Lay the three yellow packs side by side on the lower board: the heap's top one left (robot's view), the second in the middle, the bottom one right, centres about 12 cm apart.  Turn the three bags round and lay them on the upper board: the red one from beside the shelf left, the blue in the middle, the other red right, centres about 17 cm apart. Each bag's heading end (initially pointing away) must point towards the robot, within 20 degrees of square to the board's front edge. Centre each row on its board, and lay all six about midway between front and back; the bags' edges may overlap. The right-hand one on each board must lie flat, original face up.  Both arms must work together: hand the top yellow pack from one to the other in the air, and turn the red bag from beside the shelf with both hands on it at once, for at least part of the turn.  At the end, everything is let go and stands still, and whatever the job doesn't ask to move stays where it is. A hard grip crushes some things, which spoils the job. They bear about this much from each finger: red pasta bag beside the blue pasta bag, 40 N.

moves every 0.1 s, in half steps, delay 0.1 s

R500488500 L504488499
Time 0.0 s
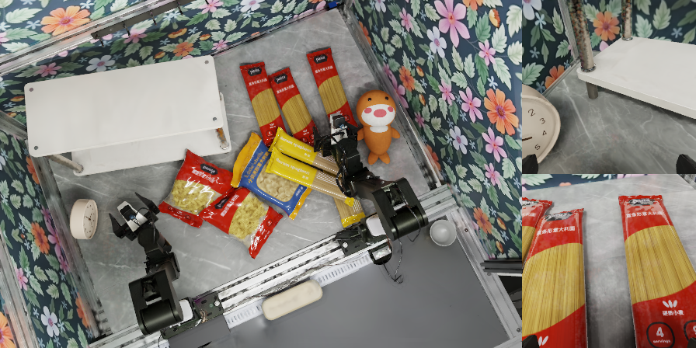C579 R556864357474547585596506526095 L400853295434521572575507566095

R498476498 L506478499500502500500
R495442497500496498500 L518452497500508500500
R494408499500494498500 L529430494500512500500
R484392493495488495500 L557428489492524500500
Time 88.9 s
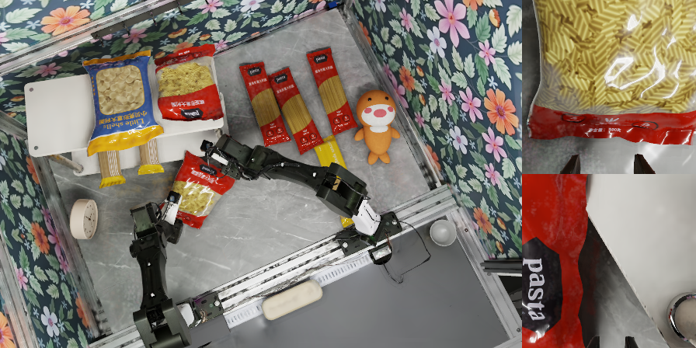C579 R475865328456588518538501593017 L436869284517590539594497466038

R486556501 L500538522510500500500
R481538496 L502526532510500500500
R476528490501502506500 L507516537510498500500
R478516480 L512506540510500500500
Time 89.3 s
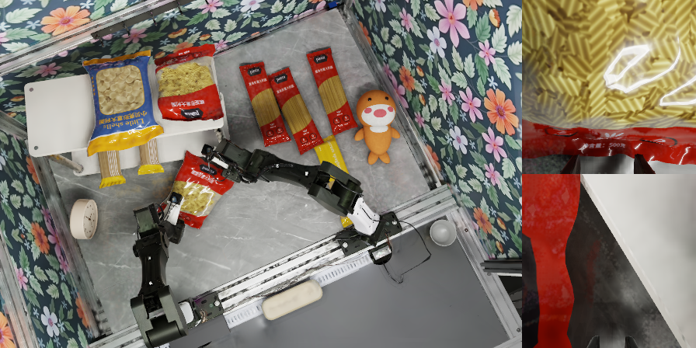C579 R475873328457588518538500593017 L436877285517590539594497465038

R479514467 L515502544508500500500
R488512449499496504500 L515500546508502500500
R495510430495492505500 L515498548506504501500
R507506409491488506500 L515498544506506501500
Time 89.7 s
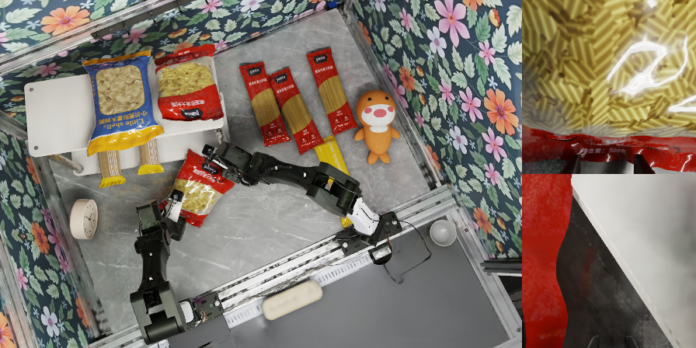C579 R476876329459588524543495590016 L437877287517590539594498465038

R511496390489484506500 L516498542506510499500
R511492378487480507500 L516498542506512499500
R504490373485476509500 L518498541506514499500
R494488373486474513500 L522498543504516499500
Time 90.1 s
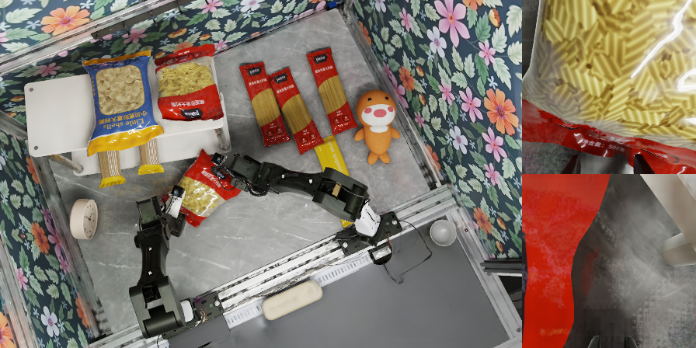C579 R484877322463589527545492589016 L436877290516591538593499464038

R484484377487474515500 L526500542504518499500
R471478381487476519500 L532500541504520497500
R463470391488478523500 L536502538501520496500
R460470396488480525500 L542502537501522494500
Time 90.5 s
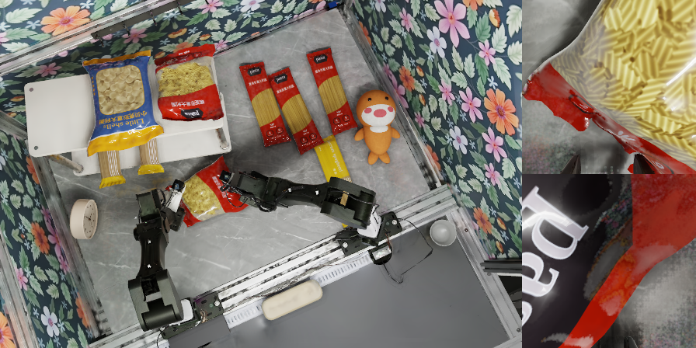C579 R491879309465591524540491591016 L435877295514592537592502460037

R456470400488482525500 L546502538499522494500
R451470405488484525500 L551504533497522493500
R447468413488486525500 L554506528494522491500
R444468419488488525500 L557508522492522489500
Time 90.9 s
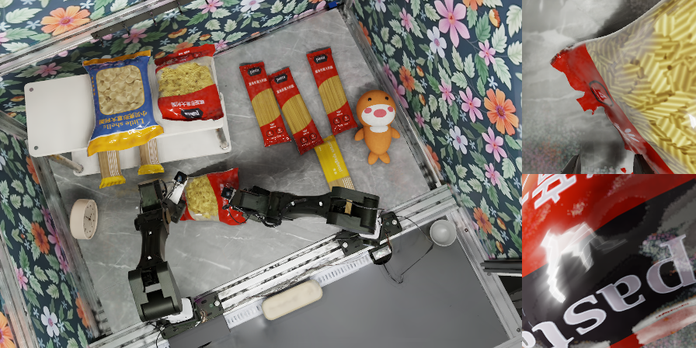C579 R492879297464591520534492594016 L435876302514592538589505455037

R445468427490492524500 L560512515490522490500
R443468438492494524500 L561514509488520490500
R443468448494498522500 L560516505486520490500
R437468457496500521500 L558518503484518491500
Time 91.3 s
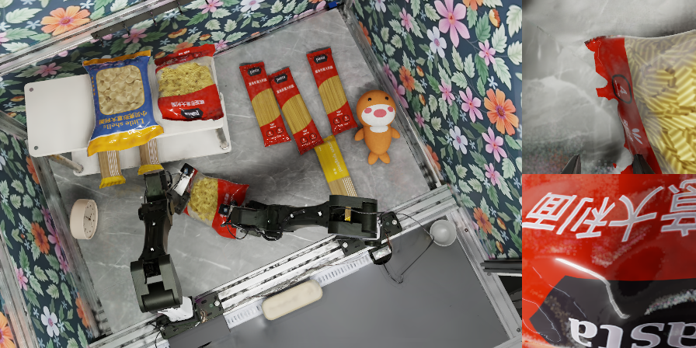C579 R490879285462591514527497596016 L439875308516591537585507448037

R432468462498500521500 L555518502482516491500
R424468466500500520500 L555518502482516493500
R421468468501500518500 L557518499482518493500
R422468476501502518500 L554520494482516493500
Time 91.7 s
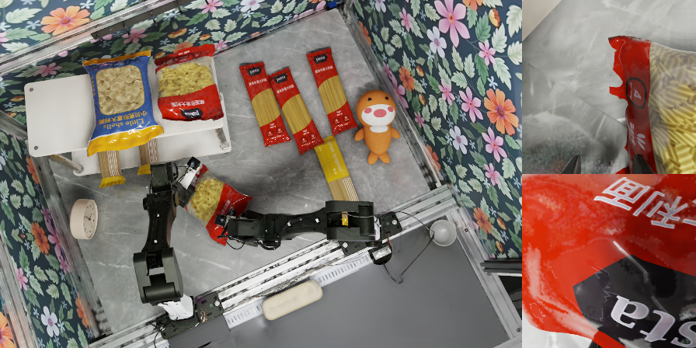C579 R486879277460591511525500597016 L444875313517592536582506444037

R425468482503502518500 L551520492483516495500
R439468487503504518500 L540518488481514496500
R451468489505504515500 L533518490481512496500
R466470494505506513500 L519516490483510495500
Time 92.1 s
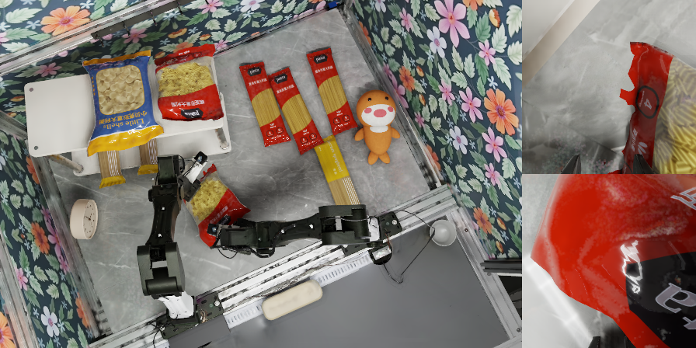C579 R480878271457590508522501598016 L448874317519592533579506439037

R477472496504506511500 L508512490485508495500
R483474495504506509500 L504510491487506496500
R486472492502506510500 L500508492489504496500
R486462492502504510500 L500498490491504496500
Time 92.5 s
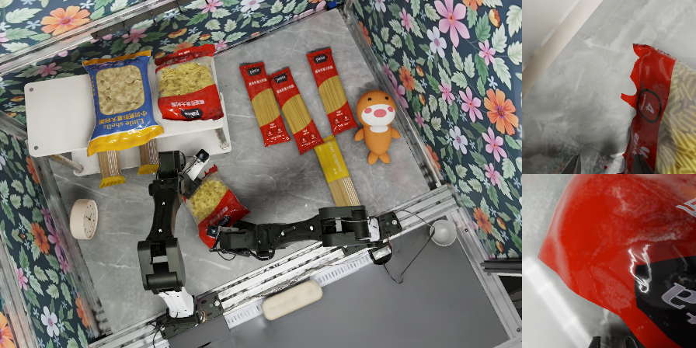C579 R480877270456589510523500597016 L448875318520593529578503437037

R487450496500504510500 L499488486491504496500
R489418498500504510500 L498462480491502498500
R492388500500504508500 L495438474493502497500
R499362506498504511500 L492408471
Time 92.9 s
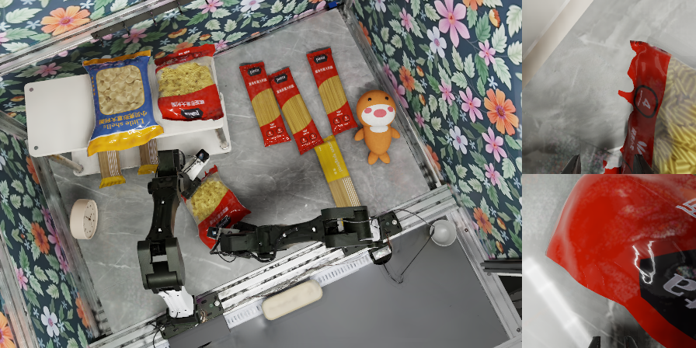C579 R480874269456589511524500597016 L448874317521594526577500436037

R509354515494506511500 L488378470
R540380537488510510509 L490364471507502503500
R562406555480514510509 L498368466509502506500
R580434578471520510514 L516396446515500515500
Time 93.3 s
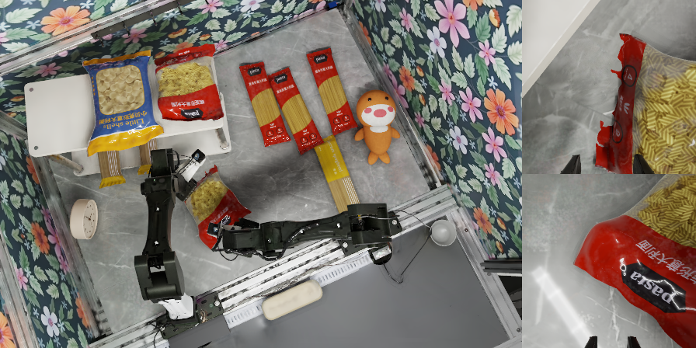C579 R482855271450586509525504597022 L447860313521594525577500436037

R596458587467522508510 L530422433519500525500
R595468583463520511514 L547450418528498537512
R592468578462518515510 L558468420535496544512
R576468565459516518513 L555476426544490551515
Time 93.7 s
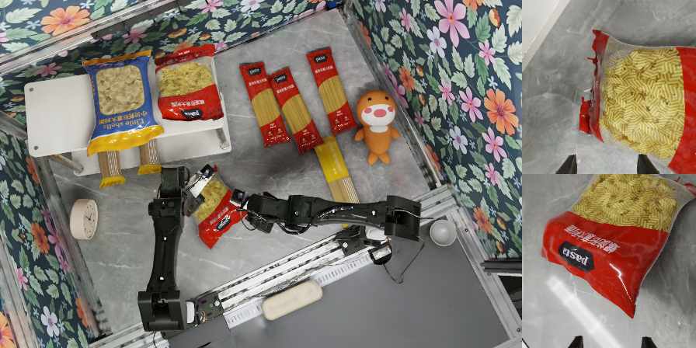C579 R497848288447585505540519590040 L454849300512594532573514433046

R561470553457512518509 L549472440553484553509
R533482532450510518509 L543468447559480552512
R514494518446510516505 L539464450563478551508
R494502501440510516508 L533466451565474551512
